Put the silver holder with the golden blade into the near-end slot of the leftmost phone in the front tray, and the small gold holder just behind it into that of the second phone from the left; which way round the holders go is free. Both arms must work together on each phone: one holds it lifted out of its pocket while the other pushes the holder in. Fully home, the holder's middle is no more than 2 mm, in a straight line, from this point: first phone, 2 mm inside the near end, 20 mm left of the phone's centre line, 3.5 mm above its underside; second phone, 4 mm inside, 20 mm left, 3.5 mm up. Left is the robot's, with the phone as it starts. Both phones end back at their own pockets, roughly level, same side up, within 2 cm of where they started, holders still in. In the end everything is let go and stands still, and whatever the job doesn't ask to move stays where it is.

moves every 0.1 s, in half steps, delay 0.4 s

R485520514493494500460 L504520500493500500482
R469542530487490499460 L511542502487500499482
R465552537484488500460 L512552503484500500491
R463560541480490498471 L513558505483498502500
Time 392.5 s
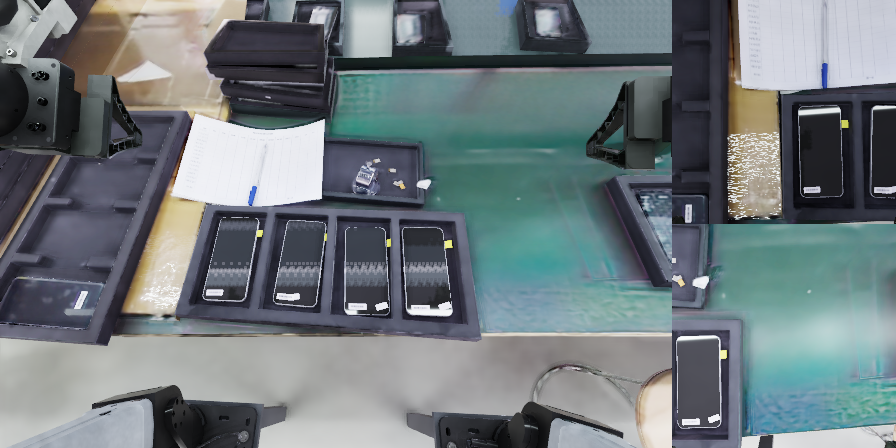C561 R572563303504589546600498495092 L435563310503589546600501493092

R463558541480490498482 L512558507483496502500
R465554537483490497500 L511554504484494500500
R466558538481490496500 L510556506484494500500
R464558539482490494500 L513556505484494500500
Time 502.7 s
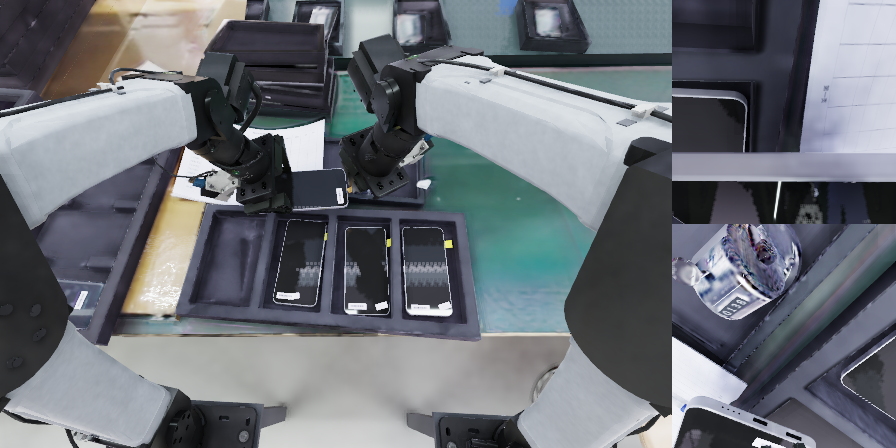C561 R504614330471594516550530419011 L476618331539590517492485598076

R497468501507500504490
R497470501507500504490
R498480499
R498492499
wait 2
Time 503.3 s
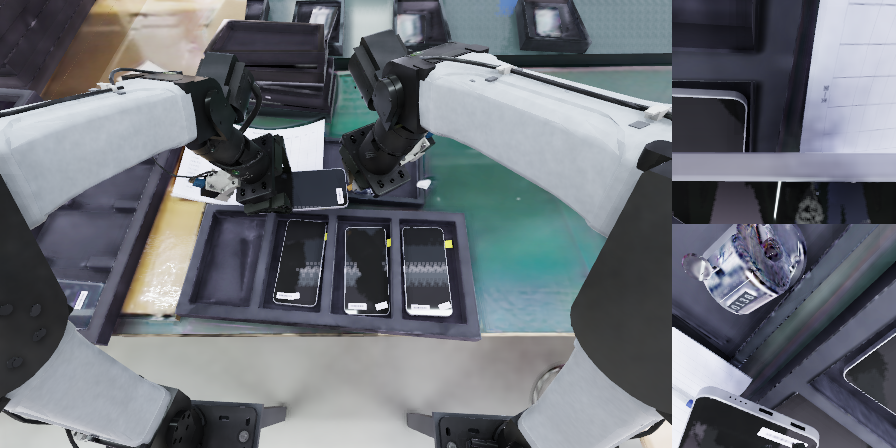C561 R504612330470594519550532419011 L476618331539590517492485598076

hold
R509488505
R517476510503502499490
R519470515507502500490
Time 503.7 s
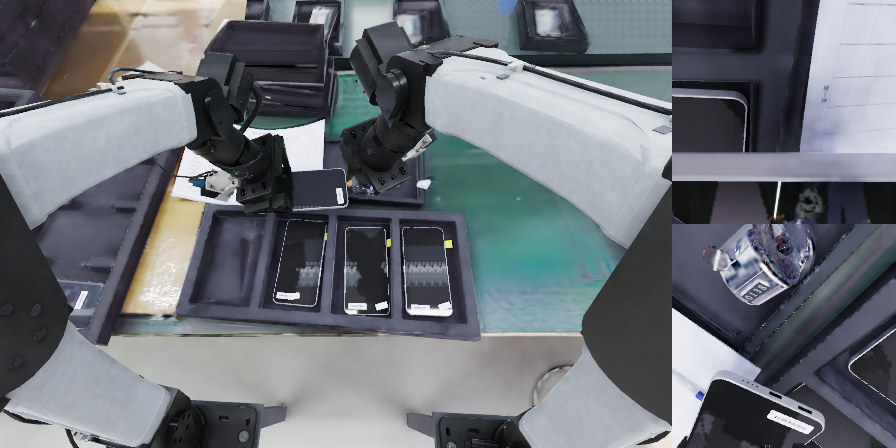C561 R504610330469593520550533420011 L476618331539590517492485598076

R516468523512502503490
R521470524513502501490
R519478523512502500490
R514484520512500500490
R505490515510500499490
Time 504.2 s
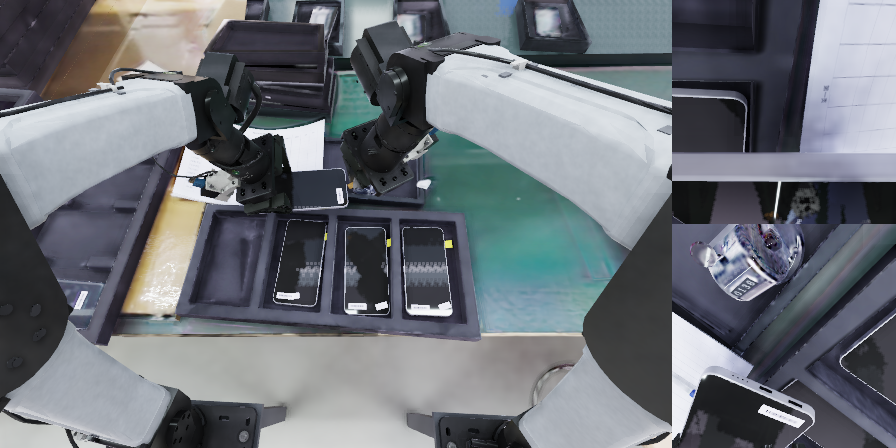C561 R505609328470593519550532419011 L476618331539590517492485598076

R501492510507500500490
R501496505
R506498506
R508498507
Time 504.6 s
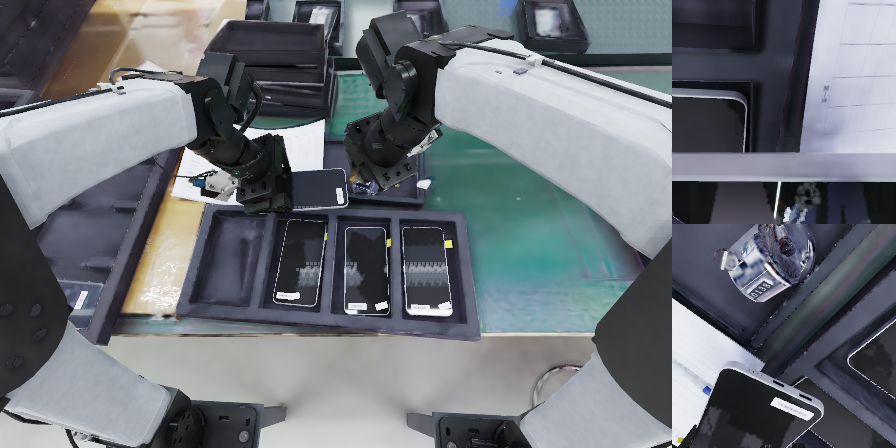C561 R505607330468592522549536420011 L476618331539590517492485598076

R508498507
R508498507
R508498507
R509500505
R507500504
R506502501
R506504501
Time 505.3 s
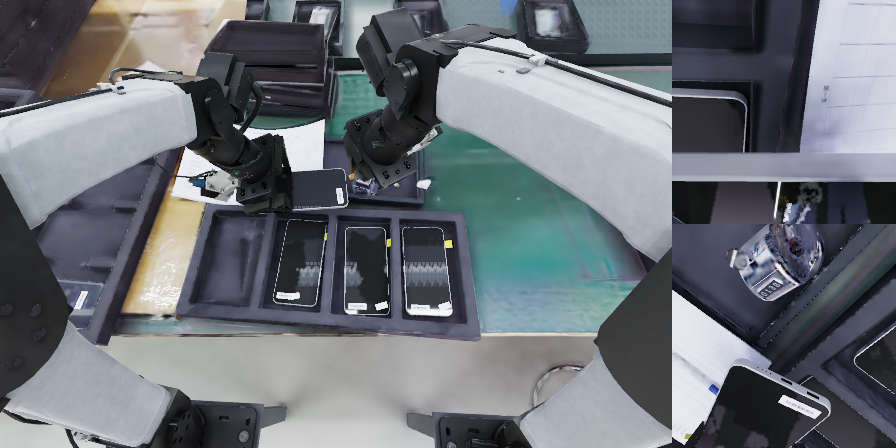C561 R505606330468592523548537421011 L476618331539590517492485598076

R504504500
R503504499
R501504498
hold
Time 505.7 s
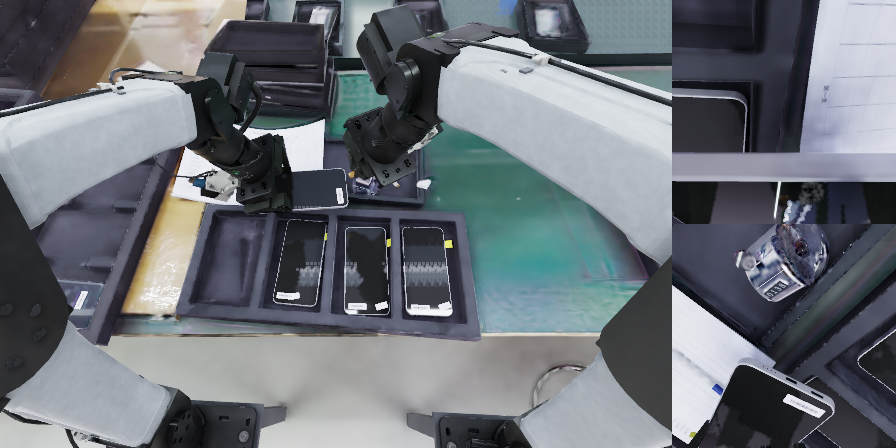C561 R505605331468592524548538421011 L476618331539590517492485598076

hold
hold
hold
R508522502493500496490
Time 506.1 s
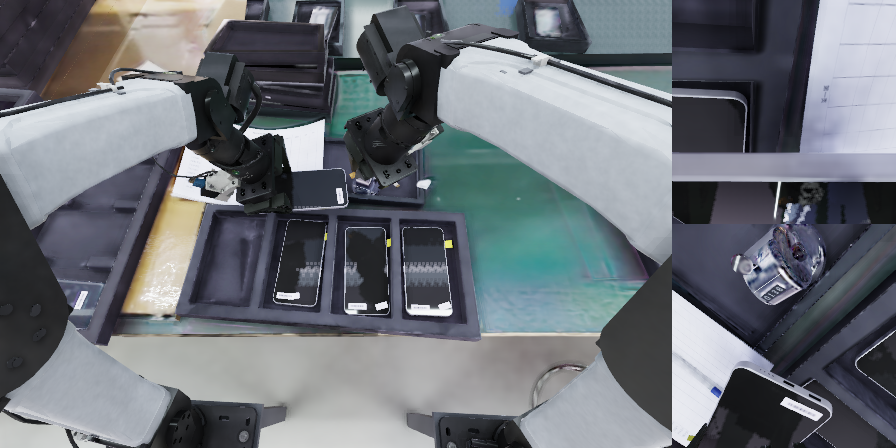C561 R505606331469592524549537421011 L476618331539590517492485598076

R514540504490502494490
R516548505488502493490
R515560502483502493490
R512564500482502492490
R508560498483502493490
R507554500485502494490
R507546500487502495490
R505546499487502495490
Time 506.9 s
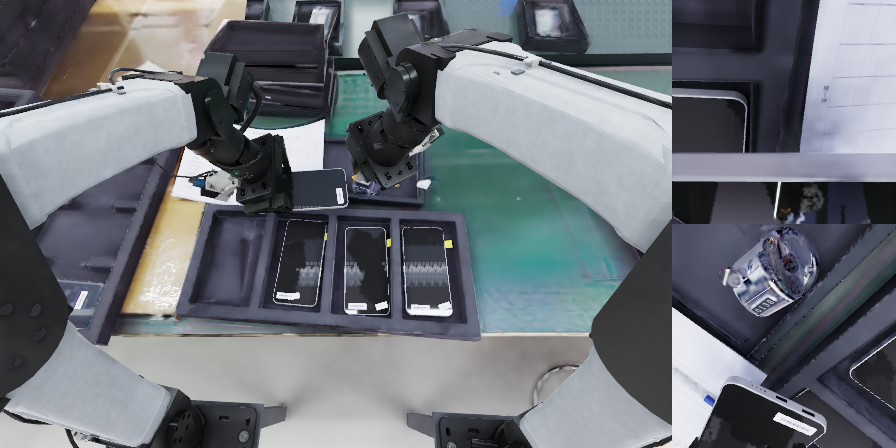C561 R506610331471593521549534420011 L476618331539590517492485598076

R502544497489502496490
R500542496489502496490
R499538497489502496490
R499536497490502497490
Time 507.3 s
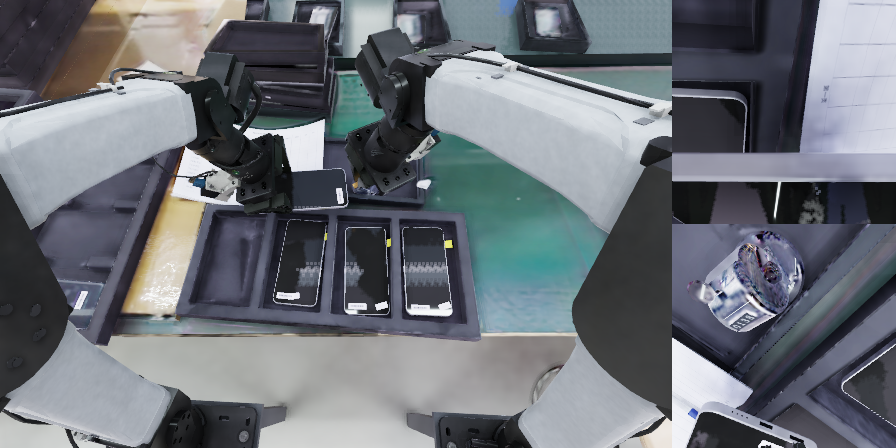C561 R507614331472594518550530419011 L476618331539590517492485598076

R498530496490502497490
R499526497492502498490
R498526499492502498490
R500526500492502498490
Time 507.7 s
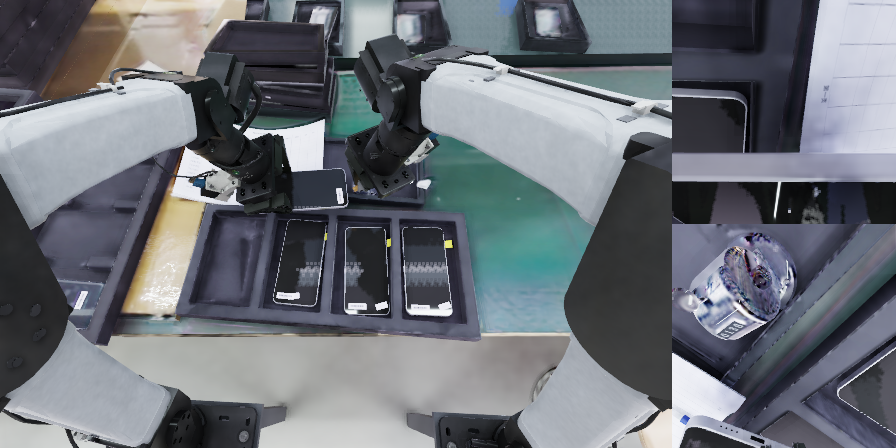C561 R507616331473595516550528418011 L476618331539590517492485598076

R500526500492502498490
R500520500494502499490
R498508499
hold
hold
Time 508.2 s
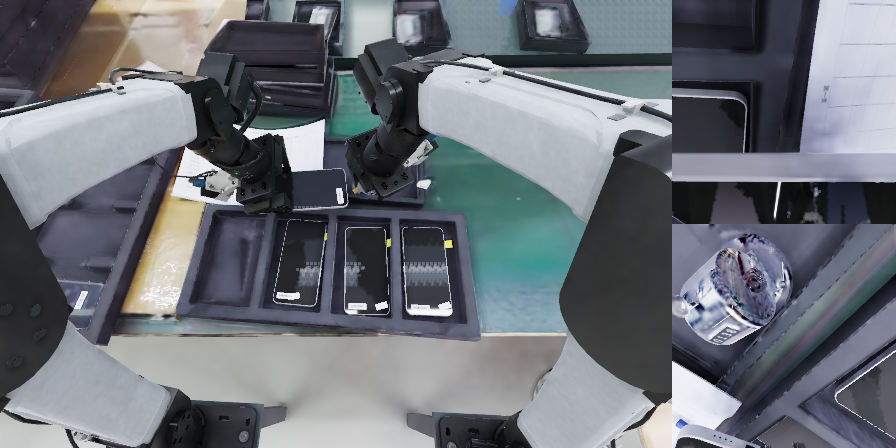C561 R507618330474595514550526417011 L476618331539590517492485598076

hold
R496498500
R493498500502498501490
R491498499
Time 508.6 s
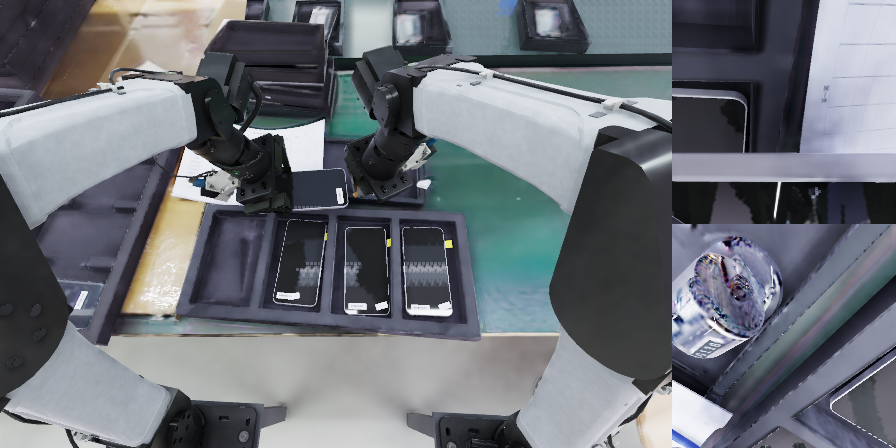C561 R507620330474596513550525417011 L476618331539590517492485598076

R488496500503496499490
R487496499
R485496498
R487496499502496501490
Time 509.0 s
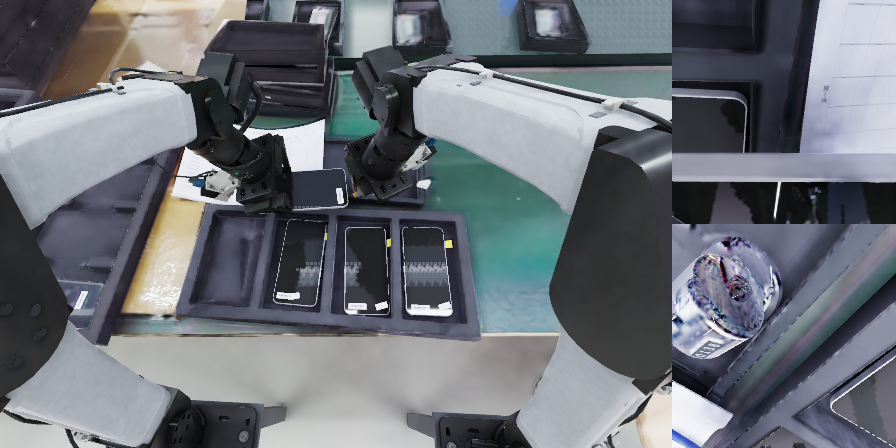C561 R507620330474596513549525417011 L476618331539590517492485598076

R487496499502496501490
R487496499
R485496498503494499490
R483496497503494499490
R485496498502494501490
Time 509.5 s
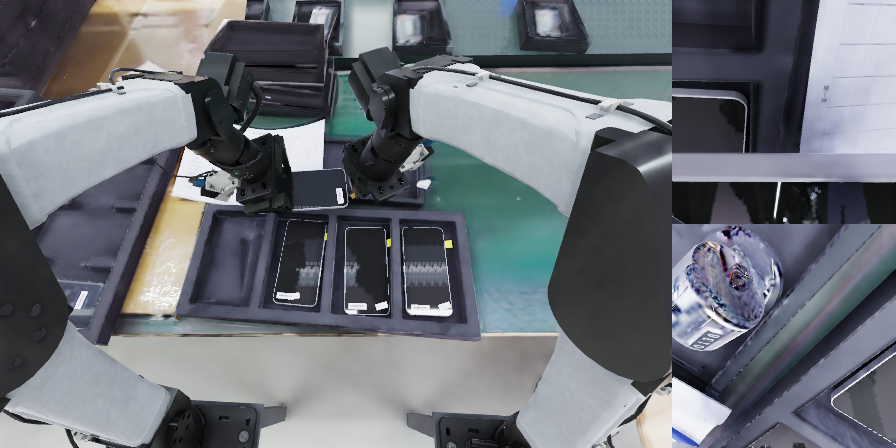C561 R506620330474596513550525417011 L476618331539590517492485598076

R485496498502494501490
R485496498502494501490
R483496497503494502490
R481496496503494502490
R480496495502492501490
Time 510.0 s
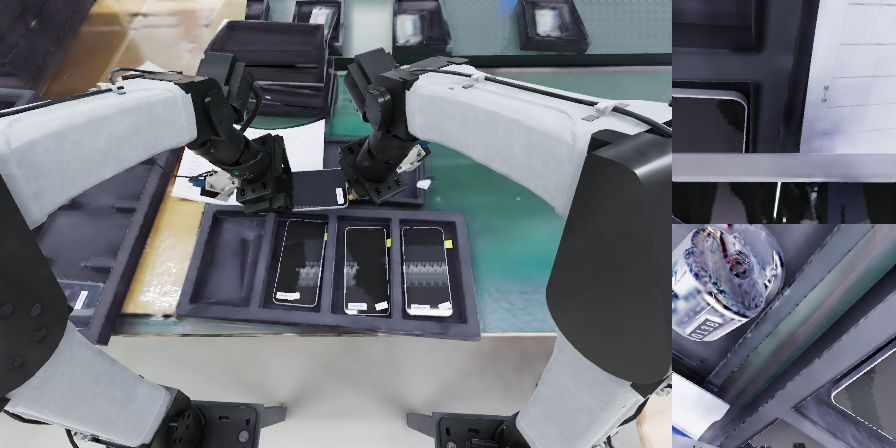C561 R505620329474596513551525418011 L476618331539590517492485598076

R500500500500500500490
hold
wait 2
R504500505501500498490
R509500508503502499490
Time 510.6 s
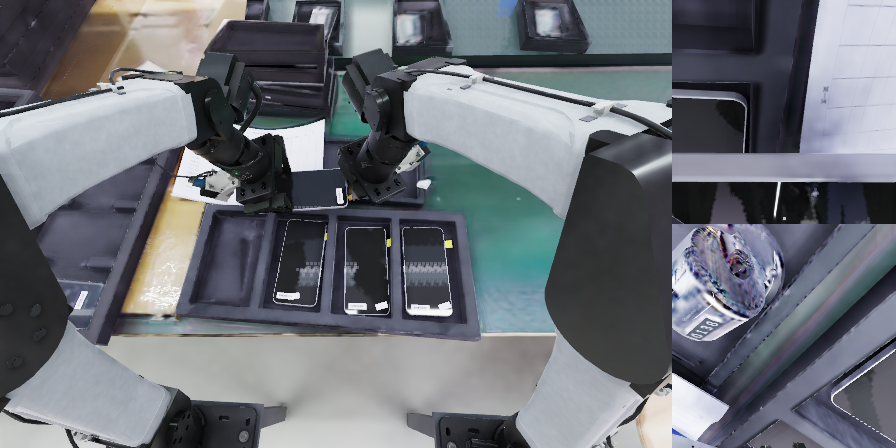C561 R505620329475596513551525418011 L476618331539590517492485598076

R512500511504504498490
R510494510
R509490512505502499490
R506492510
R502494508503500502490
R502494508
R502494508
R502494508
R502494508
R501494505
R500494504
R499496502
R499496502
R499496502
R500496500
R500496500
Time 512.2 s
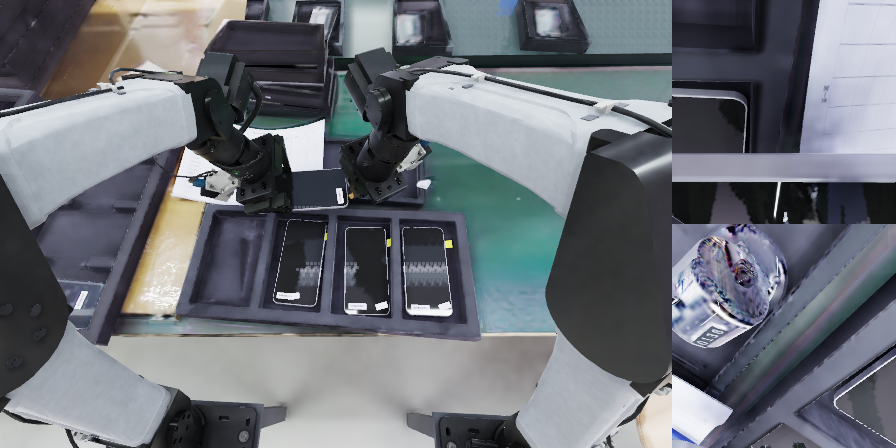C561 R505620330475596514551525418011 L476618331539590517492485598076

R500496500
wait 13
R500494500
R499492502
R497492501
R497492501502500501490
R496492500
R494494499
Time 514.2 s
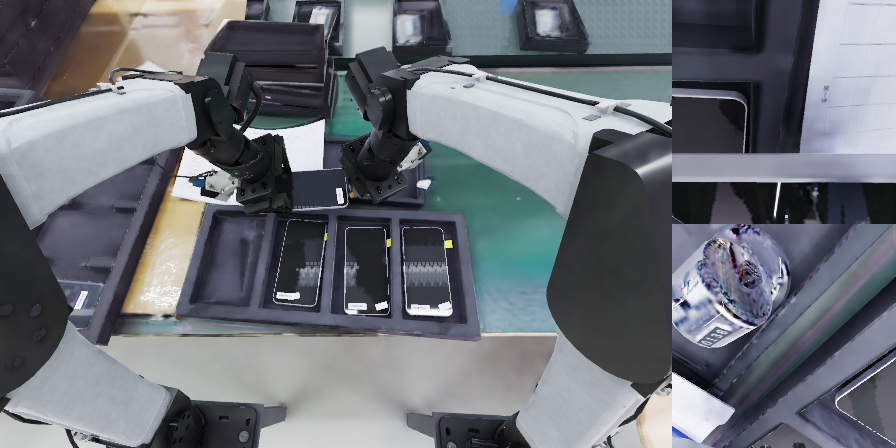C561 R505619330475596515551526418011 L476618331539590517492485598076

R492498498
R490502497500498500490
R489502496
R489502496
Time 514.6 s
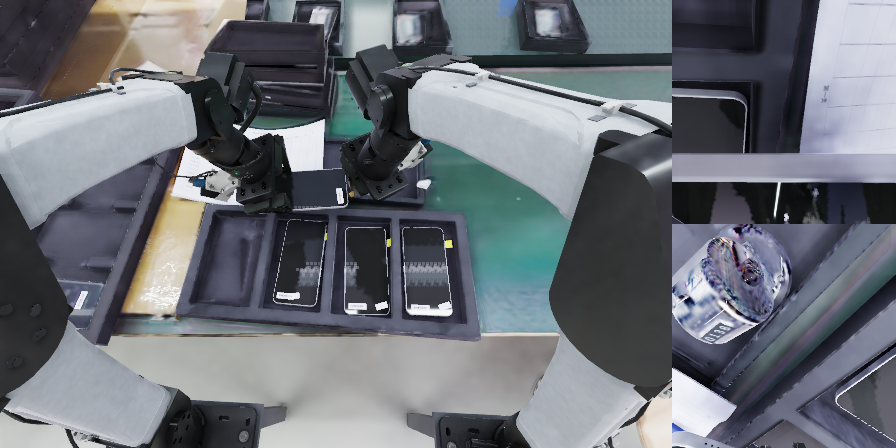C561 R505618330475596515551527418011 L476618331539590517492485598076

R487502495
R485502494500496500490
R483502493
R482502492
R480502491
R480502491
R482502492500496500490
R482502492
R483502493
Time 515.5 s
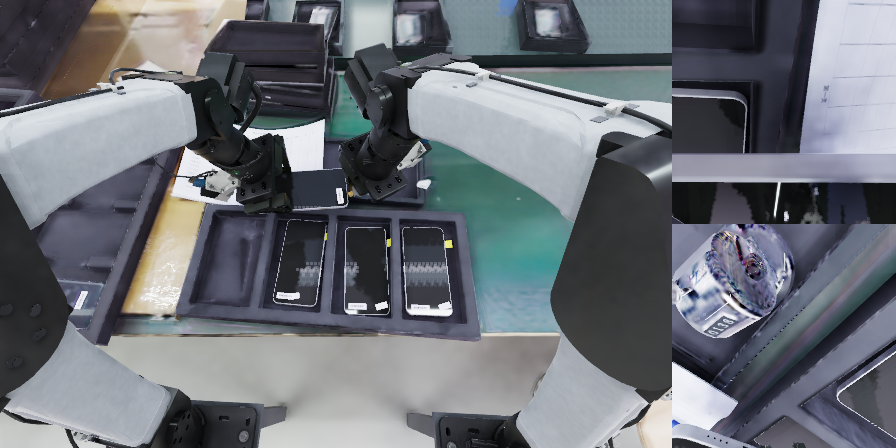C561 R504618330474595515552527419011 L476618331539590517492485598076

R484502491
R485502494
R485502494
R488502493
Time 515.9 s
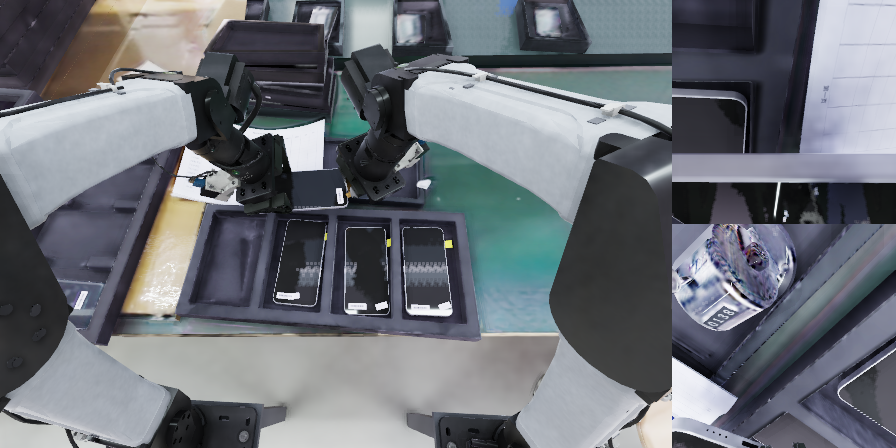C561 R503618329474595515553527419011 L476618331539590517492485598076

R488502493
R490502494
R495502497
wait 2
R507500504501502498490
R516498509503504495490
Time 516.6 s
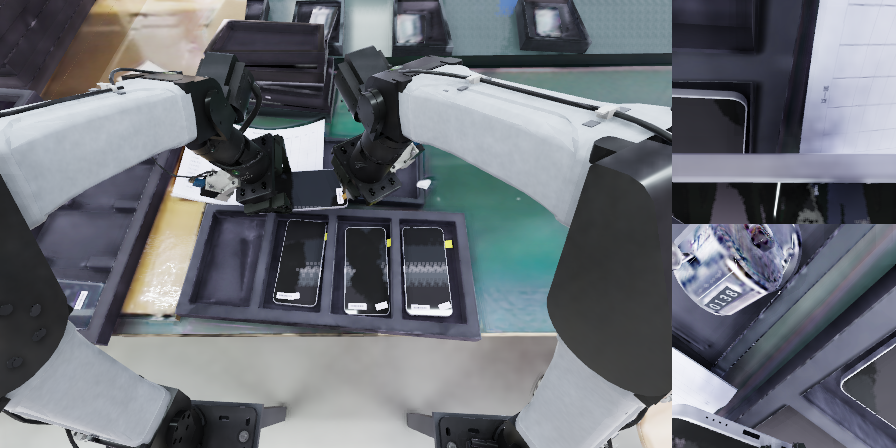C561 R502618329474595515554527420011 L476618331539590517492485598076

R516498509503504495490
R521498512504506493490
R526500515504506493490
R530500515505506491490
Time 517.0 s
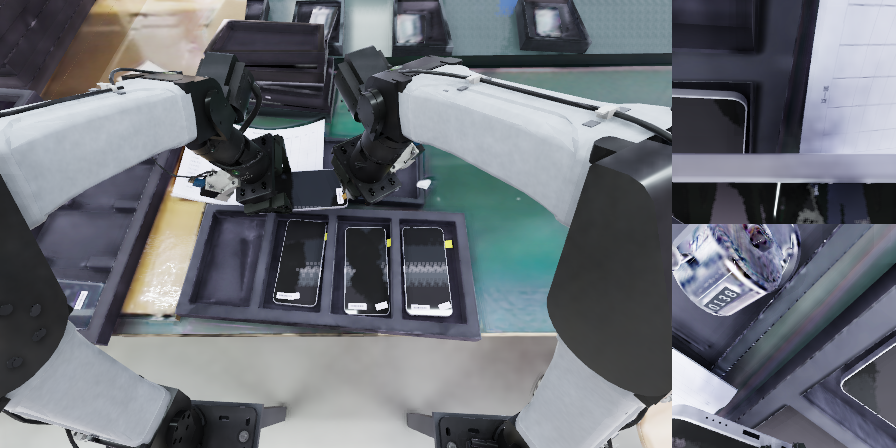C561 R502618329474595515553527420011 L476618331539590517492485598076

R532500516505508491490
R534500517506508490490
R535502516503508490490
R533502515503508490490
R530502513502506492490
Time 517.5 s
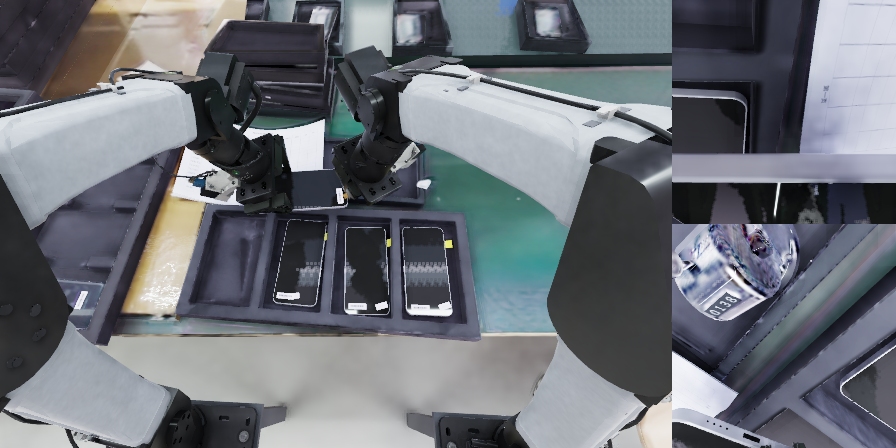C561 R503618329476596516553527420011 L476618331539590517492485598076

R530502513502506492490
R528502512501506494490
R528502512501506494490
R522502510501504494490
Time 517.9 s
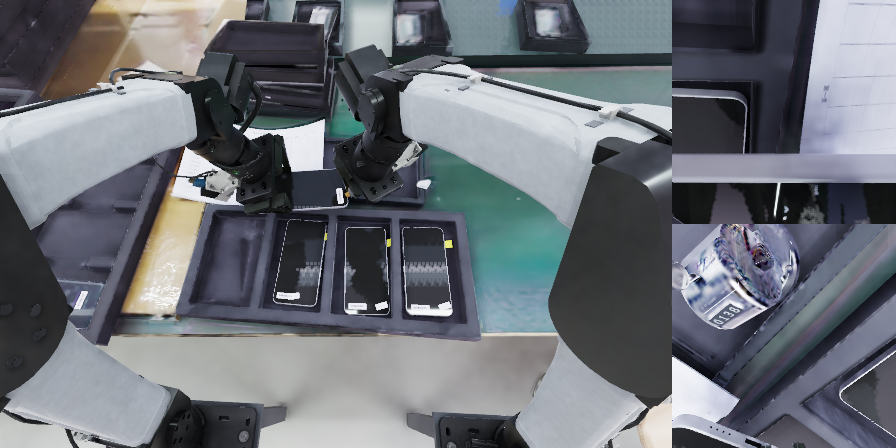C561 R503618330477596517553527420011 L476618331539590517492485598076

R510500503
hold
hold
hold
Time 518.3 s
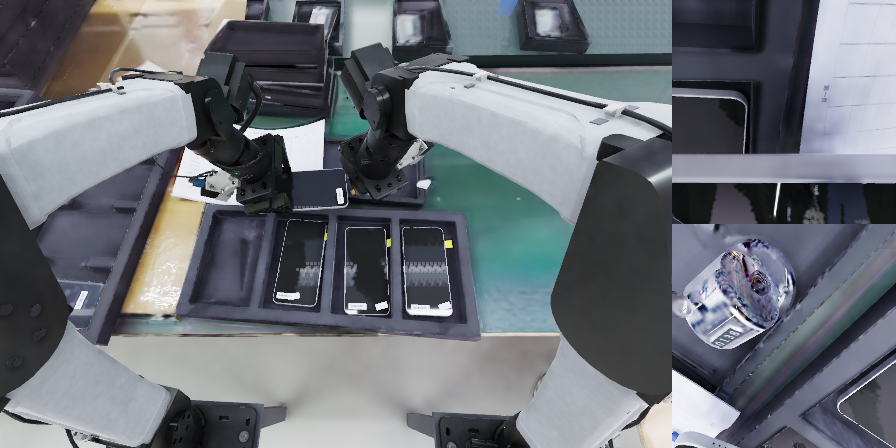C561 R507618331480596519551526418011 L476618331539590517492485598076

hold
R496498502
hold
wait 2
R498504499
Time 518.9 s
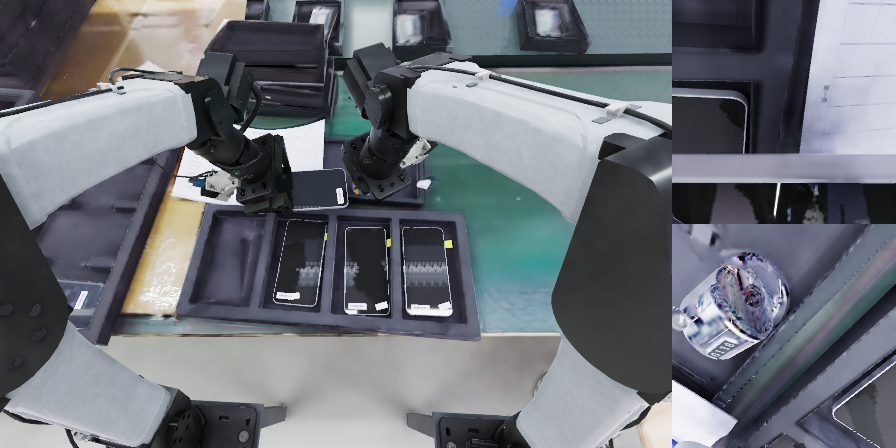C561 R507618331481596519551526418011 L476618331539590517492485598076

R498504499
R498504499
hold
R498504499
hold
R499504497
R498504499
R498504499
hold
R501480498501500505490
R504458500504500509490
R508444502506500513490
R507430508512500516490
R502428508513498517490
R500436504514498515490
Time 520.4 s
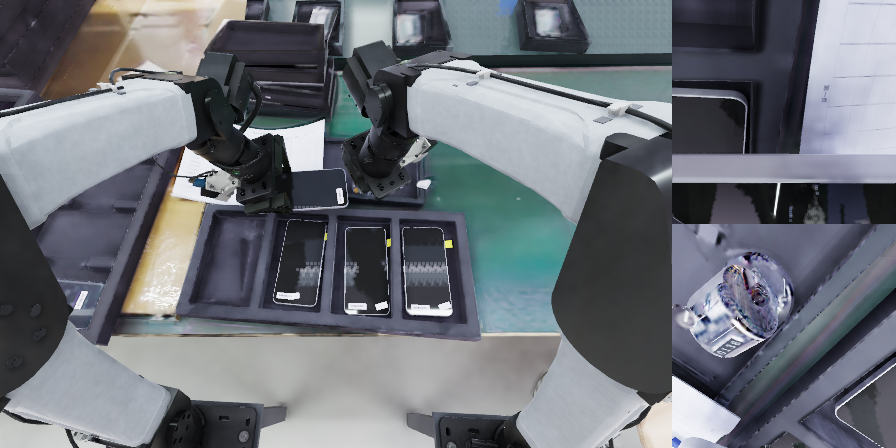C561 R508618331481596518552526418011 L476618331539590517492485598076

R496452500511498513490
R491464495508498509490
R488474493505500507490
R485480489504500505490
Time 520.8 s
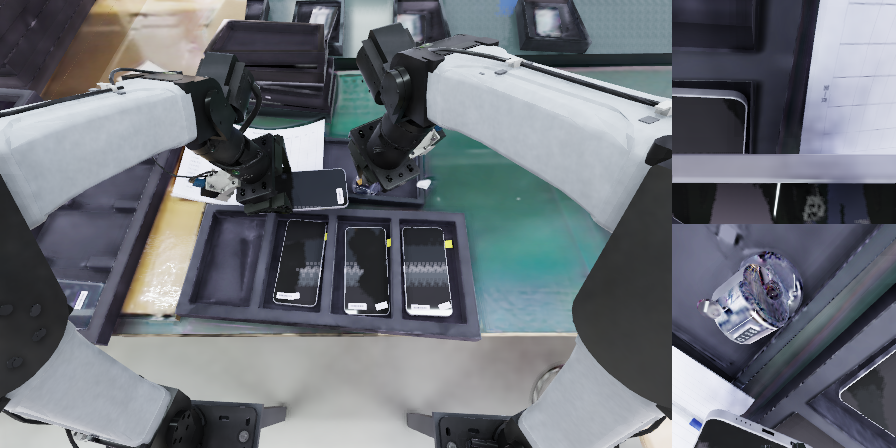C561 R509611332474594521550532419011 L476618331539590517492485598076

R489482491504500505490
R492482493504502505490
R491482492
R493482492
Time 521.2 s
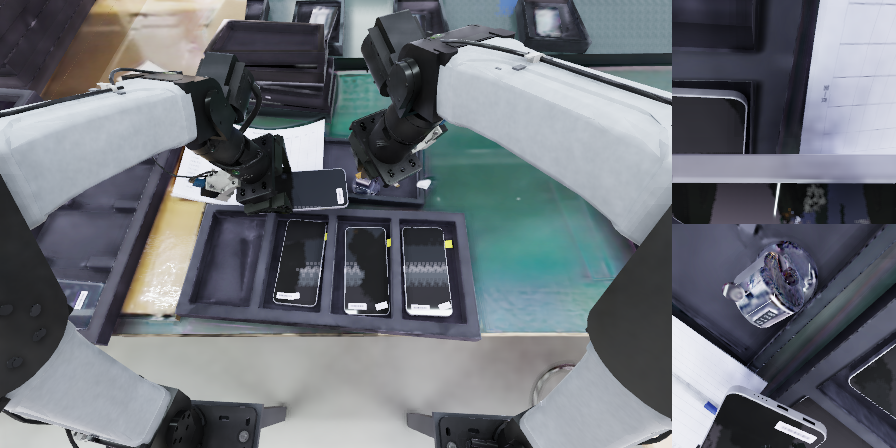C561 R508608332472593523549535420011 L476618331539590517492485598076

R493482492
R493482492
R493488492
R496498491
R500508493
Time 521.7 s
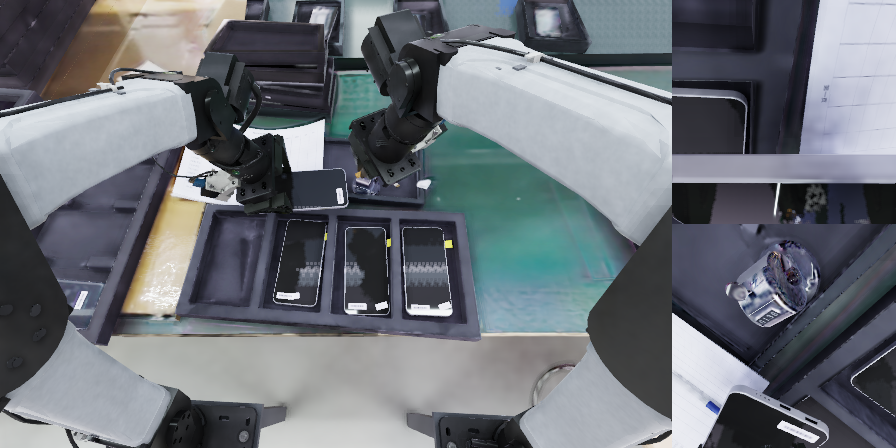C561 R508608333471593524549536420011 L476618331539590517492485598076

R501510494
R501506498
R501506498
R501504498
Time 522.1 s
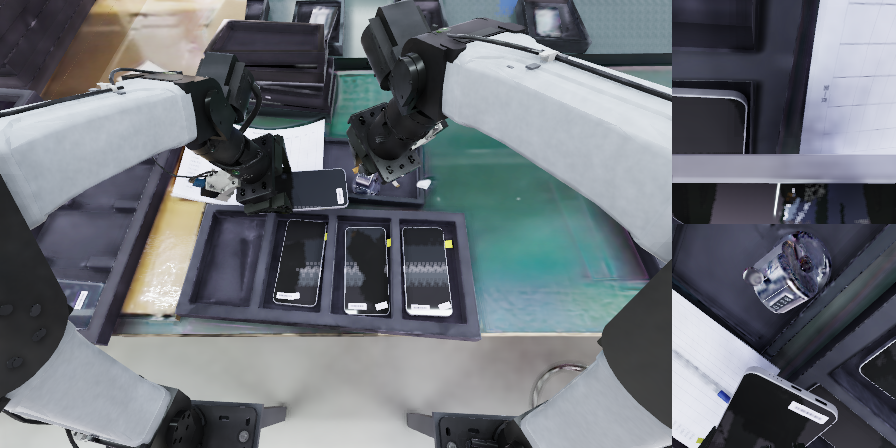C561 R507605332470592526547538421011 L476618331539590517492485598076

hold
hold
hold
R499522497495498497490
R498540496490498494490
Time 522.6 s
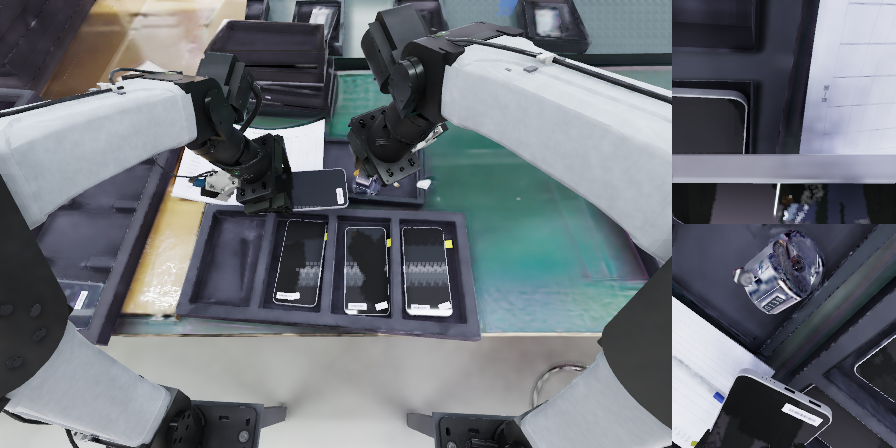C561 R507606331470592525547537420011 L476618331539590517492485598076

R496546495488498493490
R498554496485498494490
R501552498486500492490
R503548499488500493490
R503544499490500494490
R501540498490500494490
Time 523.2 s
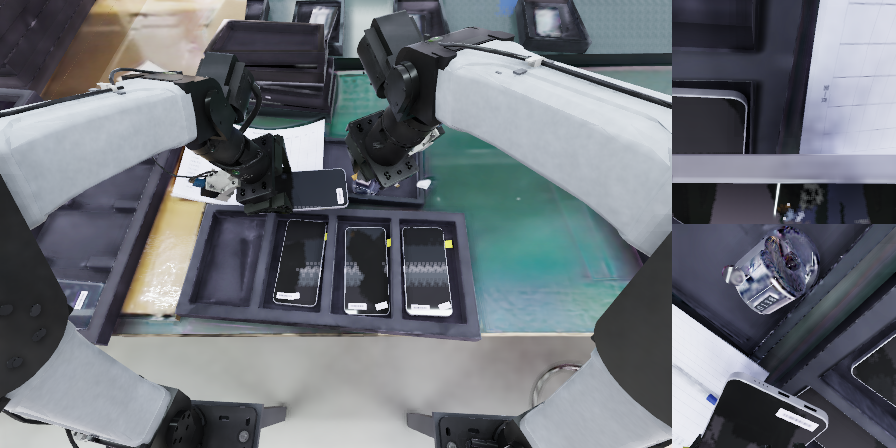C561 R506609331471593522549534420011 L476618331539590517492485598076

R503534499491500495490
R503536499491500495490
R503536499491500495490
R503538499491500495490
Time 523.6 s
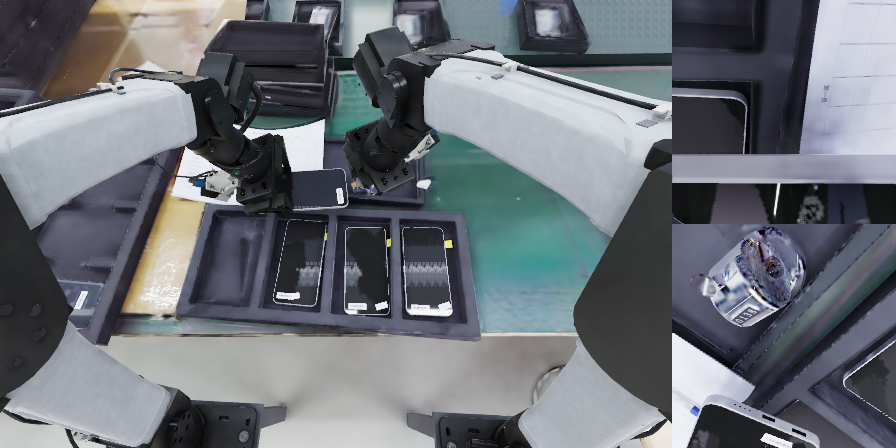C561 R506613331472594519549531418011 L476618331539590517492485598076

R503534499491500495490
R503528499493500496490
R502522501495500497490
R502520501
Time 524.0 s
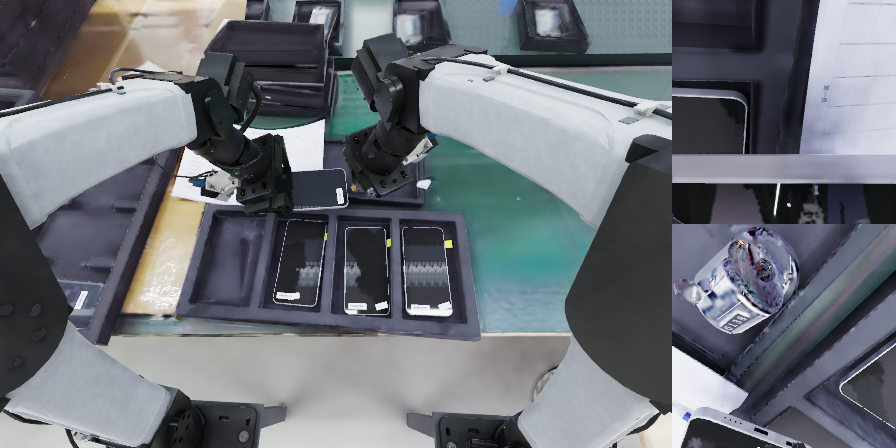C561 R506615330473595517549528418011 L476618331539590517492485598076

R502520501
R502522501
R502518501
R502508501
hold
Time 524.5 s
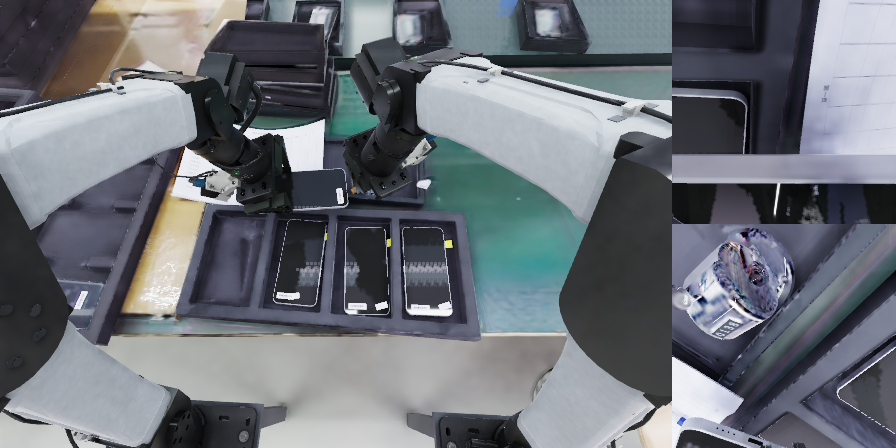C561 R506617330474595516550527418011 L476618331539590517492485598076

hold
hold
R497498501
R496498500500498500490
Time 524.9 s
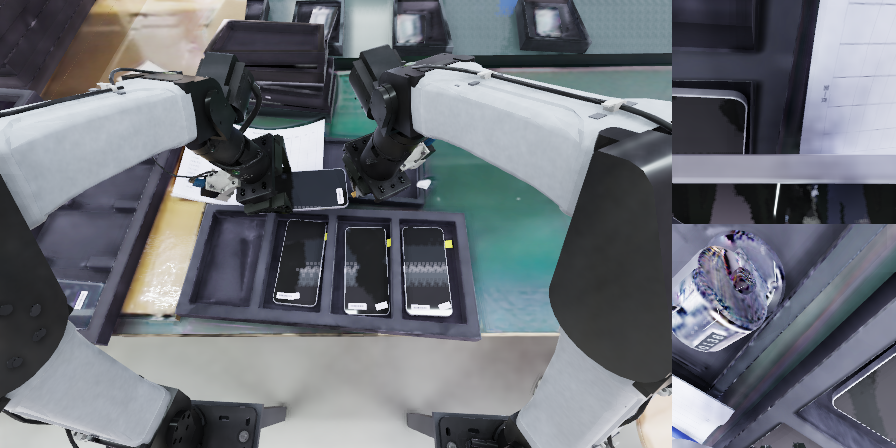C561 R506619330475596514550525417011 L476618331539590517492485598076

R492498498
R490498497
R490498497500496500490
R492498498
R492498498
R490498497
R490498497502496501490
R490496497
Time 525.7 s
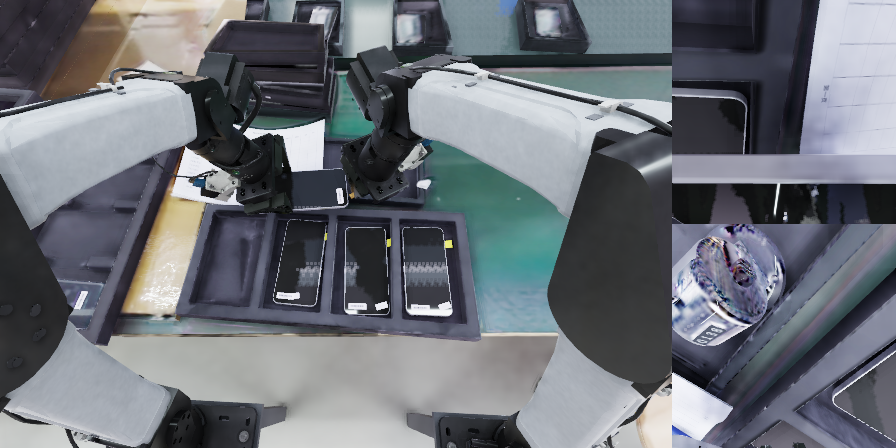C561 R505619330474596513551525417011 L476618331539590517492485598076

R492498498
R492498498
R490498497500496500490
R489498496
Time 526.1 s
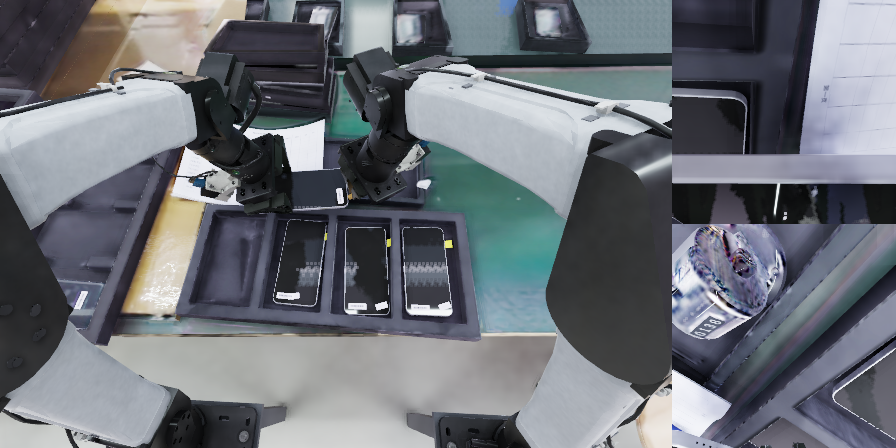C561 R504619329474596513551525418011 L476618331539590517492485598076

R500500500500500500490
hold
hold
hold
R498496503502500501490
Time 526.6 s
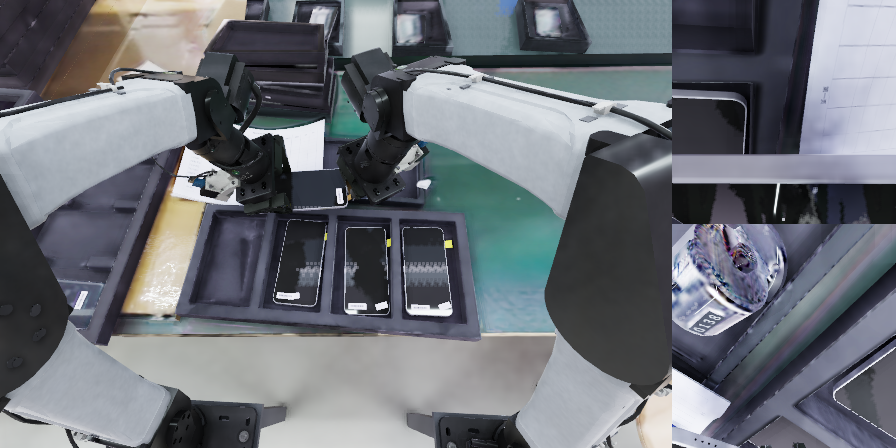C561 R504619329474596513552525418011 L476618331539591518492485598076

R496492507503500502490
R496492507
R496492507
R494488506505500503490
R493482505506500506490
R493480505506500506490
R493478505506498506490
R491476504506498506490
R491474504507498508490
R491472504507498508490
R491470504507498508490
R491468504508498509490
R491466504508498509490
R491464504508498509490
R491462504508498509490
R491460504510498510490
R491456504510498510490
R491454504510498510490
R491452504511498509490
R500500500500500500490
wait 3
R497496505503500502490
R494496510
R494494515507500504490
R492492518509500505490
R490490522510500506490
R490490522510500506490
R489490524510500506490 L502502497
R489488524512500507490 L503502495
R487486527514500508490 L504502493
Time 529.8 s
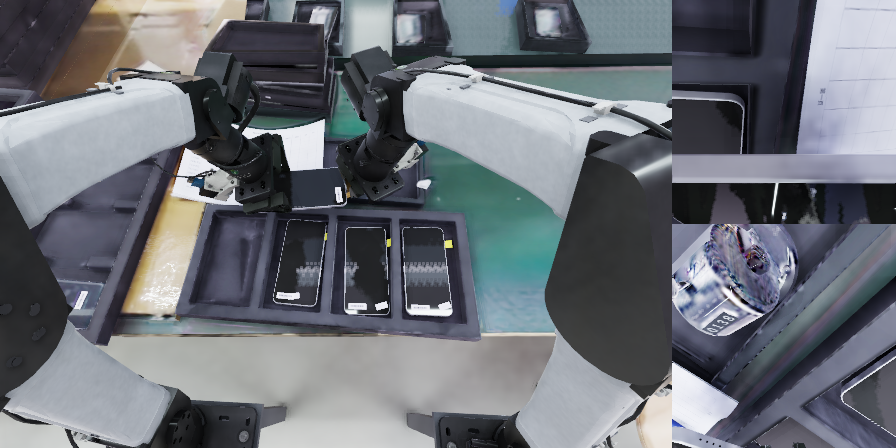C561 R503619330474595515552527419011 L475618332539590518490484598076

R487484527514500508490 L506500494
R500500500500500500490 L500500500500500500490
R500500500 L500500500
hold
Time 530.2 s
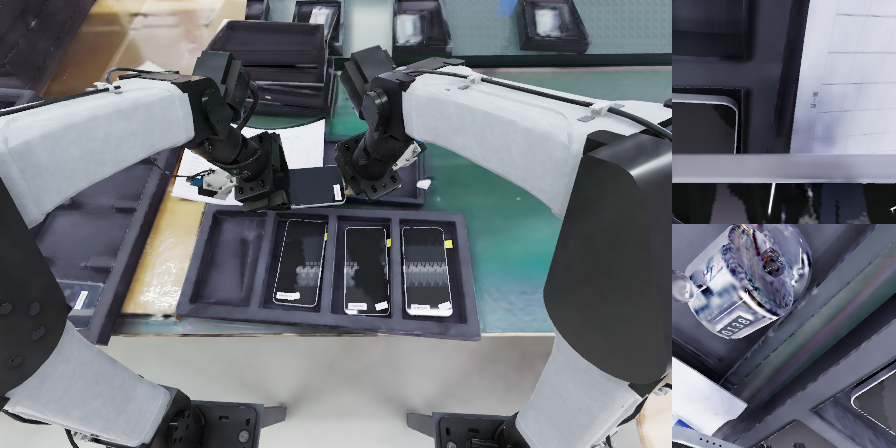C561 R503619332473595517551530419011 L474618333538590520489483598076

hold
R498498503
R498498503
R499498502496514502490
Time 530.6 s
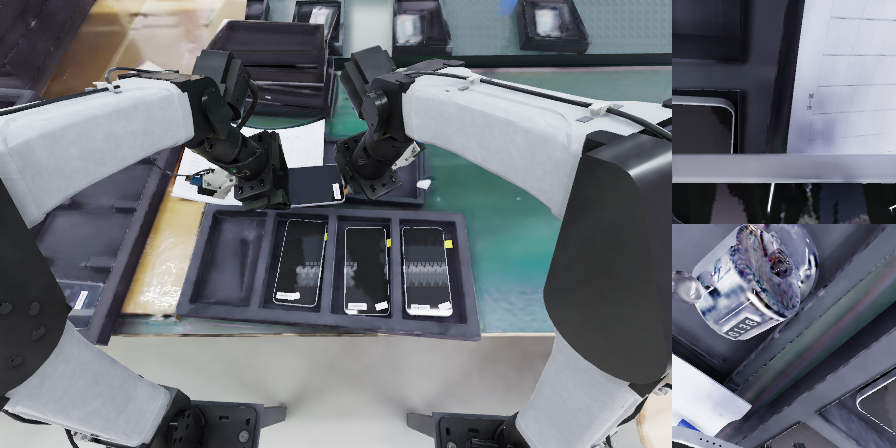C561 R502619332472594517551530420011 L474618333538591520489483598076

R498498499492530507490
R497498498486542508490
R498500496483550509490
R496498495483554509490
R494498494482556511490
R492498493486540508490
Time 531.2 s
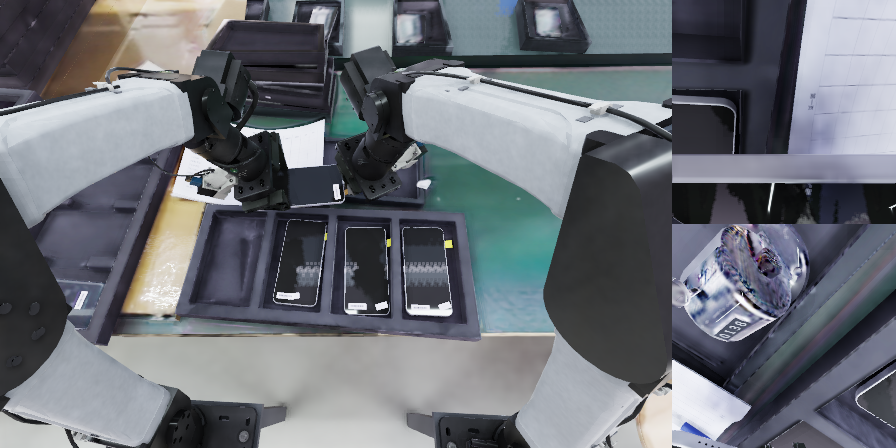C561 R503619332473595517543528414011 L474618333538591520489483598076

R489498491489524507490
R488498489492512507490
R488496489494506506490
R485496487493502508490
